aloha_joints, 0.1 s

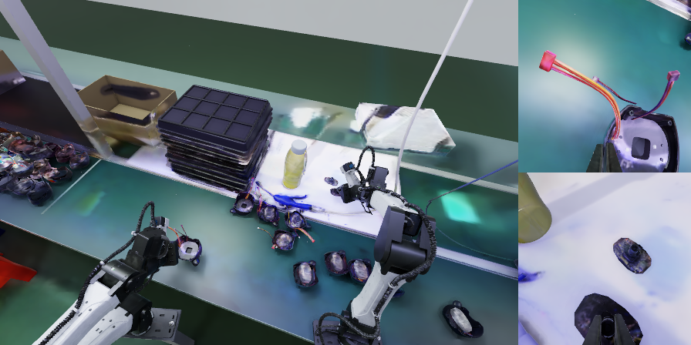R joints -14 112 75 -14 -28 -28, 494 -351 74, 65 32 -69, 42 -91 -2, 11. L joints -21 34 23 -38 -8 -26, 206 255 80, 65 -10 -75, 7 -98 18, 3. Camera -100 -23 844, 65 1 -76, 5 -100 3
[-0.371, 0.602, 0.398, -0.657, -0.148, -0.457, 0.04, -0.243, 1.951, 1.302, -0.245, -0.485, -0.495, 0.12]

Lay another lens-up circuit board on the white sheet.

[-0.365, 0.553, 0.284, -0.606, -0.110, -0.424, 0.00, -0.291, 2.041, 1.299, -0.131, -0.503, -0.521, 0.00]
